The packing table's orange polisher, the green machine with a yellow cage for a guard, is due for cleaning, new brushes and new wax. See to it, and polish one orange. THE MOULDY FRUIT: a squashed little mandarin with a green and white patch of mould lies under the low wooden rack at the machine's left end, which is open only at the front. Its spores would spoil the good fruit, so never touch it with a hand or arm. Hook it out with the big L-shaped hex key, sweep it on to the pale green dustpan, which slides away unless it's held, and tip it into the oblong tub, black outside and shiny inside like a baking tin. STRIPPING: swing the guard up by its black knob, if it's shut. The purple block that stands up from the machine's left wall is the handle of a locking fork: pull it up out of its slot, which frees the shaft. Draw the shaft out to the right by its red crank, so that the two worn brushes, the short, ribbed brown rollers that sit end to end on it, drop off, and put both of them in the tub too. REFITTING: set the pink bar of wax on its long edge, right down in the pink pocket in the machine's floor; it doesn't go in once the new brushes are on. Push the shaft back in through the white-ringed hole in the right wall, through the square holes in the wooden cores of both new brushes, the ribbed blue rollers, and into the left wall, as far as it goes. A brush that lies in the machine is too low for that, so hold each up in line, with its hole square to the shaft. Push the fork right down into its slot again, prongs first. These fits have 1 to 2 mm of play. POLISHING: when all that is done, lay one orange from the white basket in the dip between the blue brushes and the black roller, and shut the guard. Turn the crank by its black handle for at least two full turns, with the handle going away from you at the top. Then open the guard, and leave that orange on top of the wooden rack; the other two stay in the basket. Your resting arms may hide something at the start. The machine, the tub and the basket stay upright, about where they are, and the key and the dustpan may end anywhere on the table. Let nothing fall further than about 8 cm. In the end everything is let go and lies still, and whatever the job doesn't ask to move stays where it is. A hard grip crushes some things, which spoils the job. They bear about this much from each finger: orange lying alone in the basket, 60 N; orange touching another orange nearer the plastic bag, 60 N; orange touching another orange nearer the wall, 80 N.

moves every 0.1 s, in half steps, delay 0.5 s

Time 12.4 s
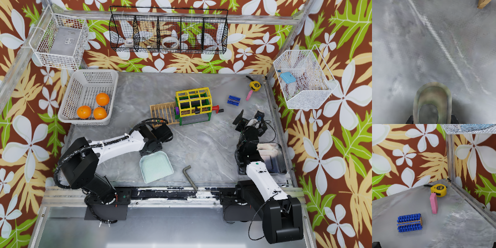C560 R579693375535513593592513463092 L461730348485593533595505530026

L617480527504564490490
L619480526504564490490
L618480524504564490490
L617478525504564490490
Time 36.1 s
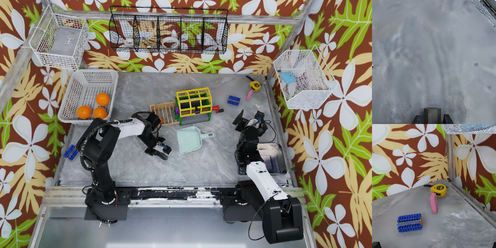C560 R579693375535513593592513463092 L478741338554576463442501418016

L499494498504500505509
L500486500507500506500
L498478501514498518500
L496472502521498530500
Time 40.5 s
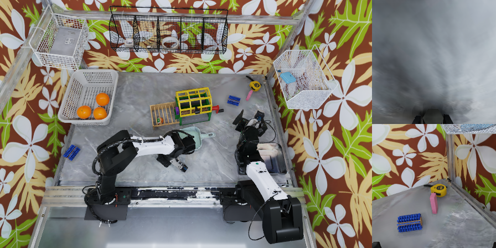C560 R579693375535513593592513463092 L476743339473594519440499420016

L500484504
L500470504
L500452504500490494490
L500434506497484488490
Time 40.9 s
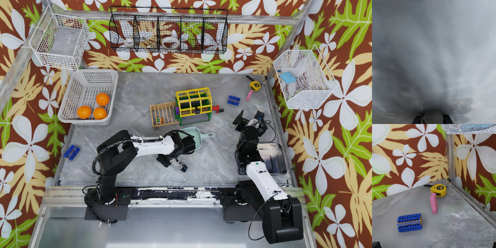C560 R579693375535513593592513463092 L476743339473594519440499420016

L499430509493472477490
L502430510491464469490
L505432507489460463490
L510436504488458460490
L514438503489458457490
L517438504491458456490
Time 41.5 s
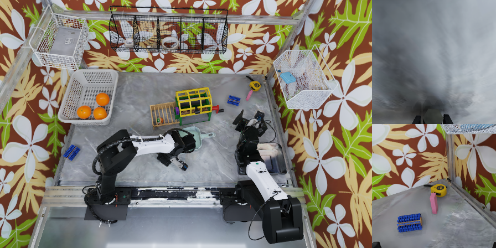C560 R579693375535513593592513463092 L476740340473595516445499417016

L517438504492458456490
L519442503493458453490
L517448504495458452490
L519448505497458451490
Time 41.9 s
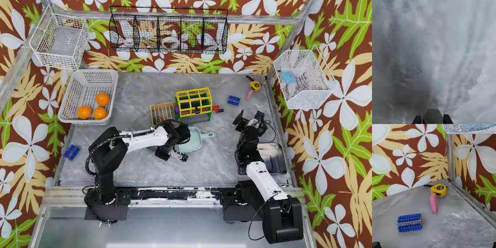C560 R579693375535513593592513463092 L475735342485599507464501407016

L523448508499458451490
L526446511503458449490
L527444513505458450490
L528442516509458449490
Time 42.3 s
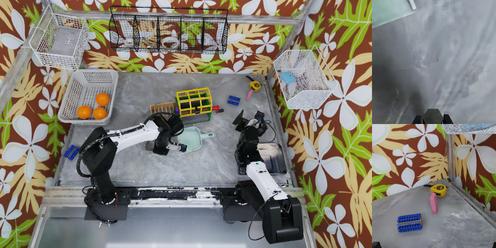C560 R579693375535513593592513463092 L474730344500600502485502401016

L530442520511458448490
L531442522515458446490
L532440524517458447490
L532438526519458447490
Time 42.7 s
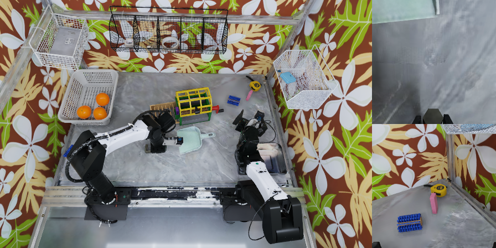C560 R579693375535513593592513463092 L474728344516599503507502400016

L534436529523458447490
L533434534525458446490
L532432536528458447490
L532430541531458450490
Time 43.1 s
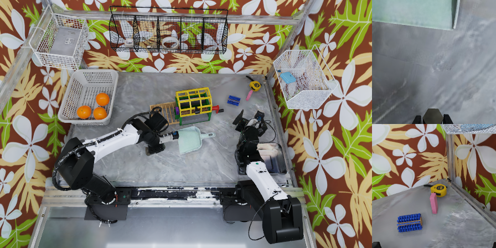C560 R579693375535513593592513463092 L474725345530595511528503404016

L530430542536456451490
L532428541538456452490
L531430539541456453490
L528432541541456453490
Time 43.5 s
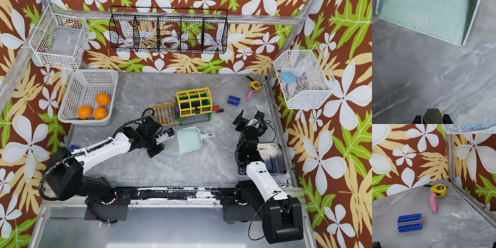C560 R579693375535513593592513463092 L474724346540588525548502413016

L525436539542456455490
L521438539542454455490
L515442537541454459490
L512446534541452459490
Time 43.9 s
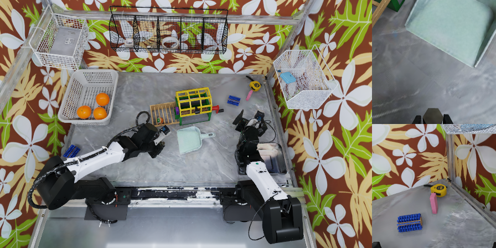C560 R579693375535513593592513463092 L475722349545576547567505426016

L508452536543452463490
L506458534541452463490
L500464530543452467490
L496470526542452470490
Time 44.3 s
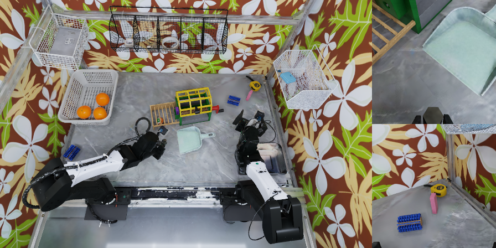C560 R579693375535513593592513463092 L477720351543563565579508440016

L494476522541452472490
L491482519539452473490
L487486516536458477490
L486488512532462478490
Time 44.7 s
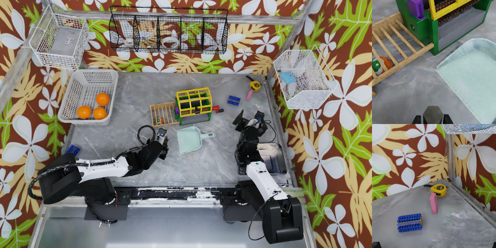C560 R579693375535513593592513463092 L479718355533545583591509459016

L487490510525470483490
L492492506521476487490
L497492503515484494490
L499494503509490496490
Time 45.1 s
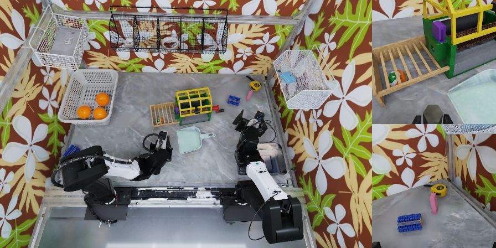C560 R579693375535513593592513463092 L479718358515524596598507483016

L502494499506496500490
L504494498
L506494500
L506494500
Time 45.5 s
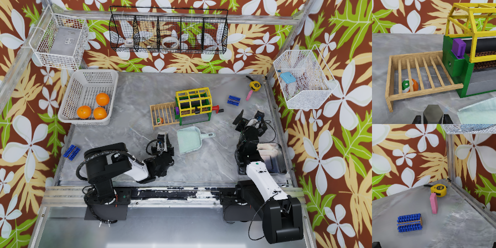C560 R579693375535513593592513463092 L477717360502511599600500498016

L504496500
L504496500
L504496500
L504496500
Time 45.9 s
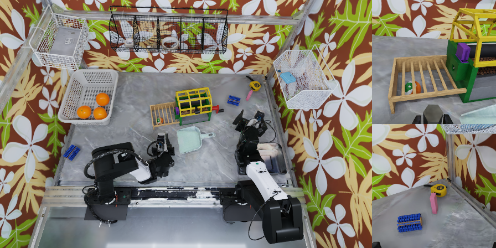C560 R579693375535513593592513463092 L477717360500509600600499500016

L506496500
L504496500
L504496500
L504496500
L504496500
L504496500
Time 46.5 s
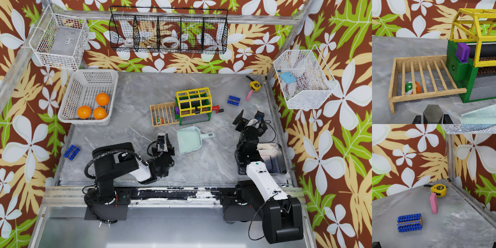C560 R579693375535513593592513463092 L477717360500509600600500500016

L504496500
L504496498
L504496498
L504496500
L504496500
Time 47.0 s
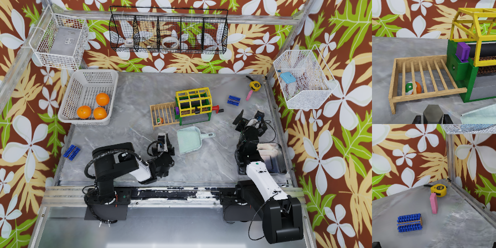C560 R579693375535513593592513463092 L477717360500509600600501500016

L504496498
L504496498
L504496498
L504496498
L504496498
L504496498
L504504488499500498508
L502512478
L502520462498500501500
L496528454
L491534452487498501500
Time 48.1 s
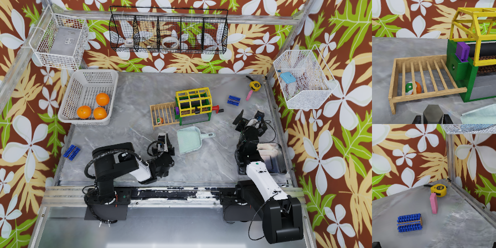C560 R579693375535513593592513463092 L477717360500509600600501500016

L487540453479498502500
L484548457466500506500
L485556459456500508500
L481568458448502511500
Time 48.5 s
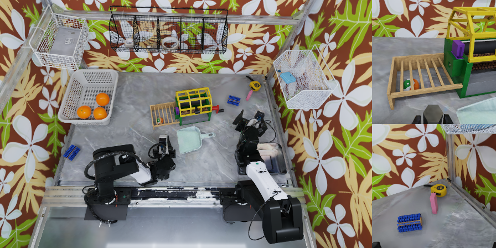C560 R579693375535513593592513463092 L479718355501508600600501499016

L477578455440504512500
L476590452434506512500
L473600451430506514500
L475610450426508514500
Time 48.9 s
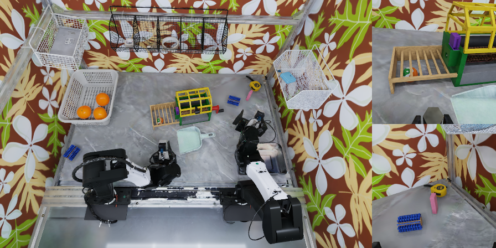C560 R579693375535513593592513463092 L480718349499517599600496501017

L474618448419510514500
L474626448417510513500
L478632446417510513500
L475628450423508513500
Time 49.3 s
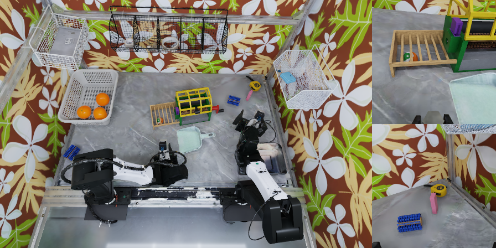C560 R579693375535513593592513463092 L480719347499530595600495503016

L474620452431506511500
L472604459442504511500
L476578469457500507500
L479558481469498504500
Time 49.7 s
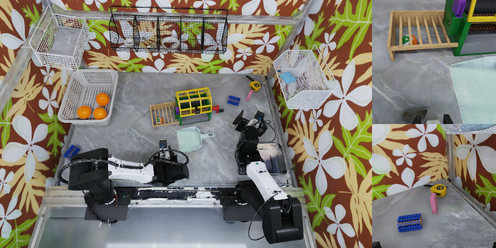C560 R579693375535513593592513463092 L481723344501546589600496501016

L481546486476496504500
L480542489479496502500
L482534492484496502500
L482526494488496503500
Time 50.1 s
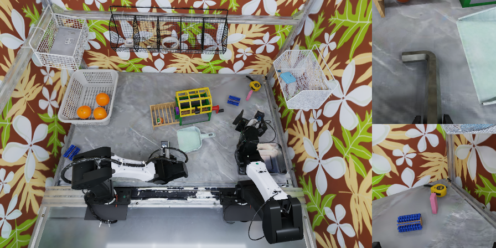C560 R579693375535513593592513463092 L480735339502568574600500498016

L481522497491496504500
L481520497493496503500
L481518497493496505500
L482518499495496504500
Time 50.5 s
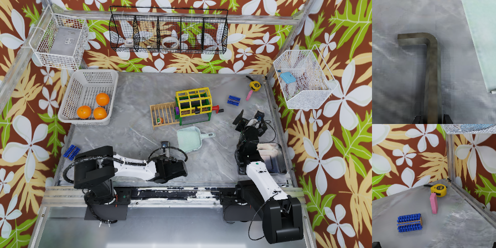C560 R579693375535513593592513463092 L480739338502573568600500497016

L482516499495496504500
L482514499495496504500
L483514501497496503500
L483514501497496503500
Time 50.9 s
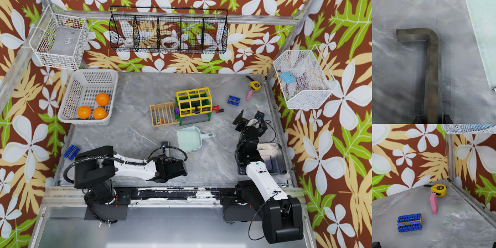C560 R579693375535513593592513463092 L480739337502575567600500497016

L483514501497496503500
L483514501497496503500
L483514501497496503500
L483514501497496503500
L483512501497496503500
L485510500497496503500
L489508500
L493506499
L493504499
L494502500
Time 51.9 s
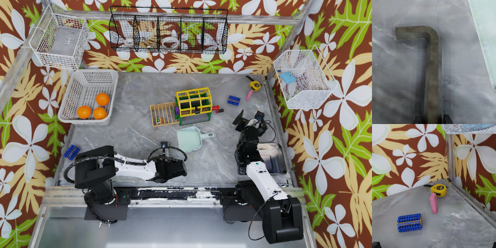C560 R579693375535513593592513463092 L479740337501575566600500498016

L496502500
L496502500
L496502500
L496500500
L496500500
R496504500497502503500 L496500500500498500514
R491506499492504508500 L496500500500498500511
R482514499484508518493 L496498502501498502506
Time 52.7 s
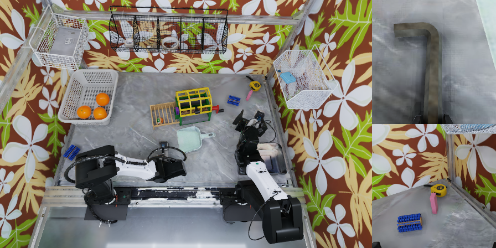C560 R579693375535513593592513463092 L478741337501576565600501498016

R475518497477514527493 L499496503
R470528495471518534491 L502494499
R471542488464522539494 L506492493502502499500
R475552482460526538492 L506494489
R476554478458526539494 L506496489
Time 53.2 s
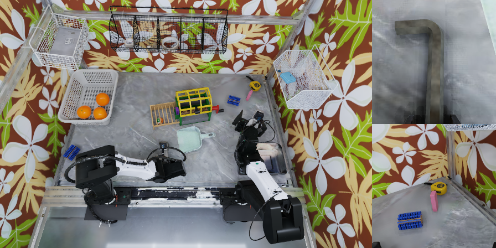C560 R577694375535517592592514463090 L477742337500577564600501499028

R477554475458528539492 L504496490
R476554473458528539494 L505494491
R475554471457526537493 L504494494
R470552469458524539495 L504496494
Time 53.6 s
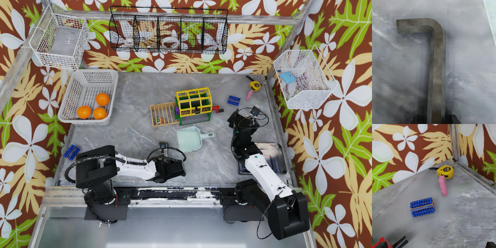C560 R570696376534535587586525456078 L477742337500577564600501500028

R465550469458522539494 L505496496
R461548469457522542500 L505494496
R459546469457520542495 L505494496
R458546467457520542500 L505496496
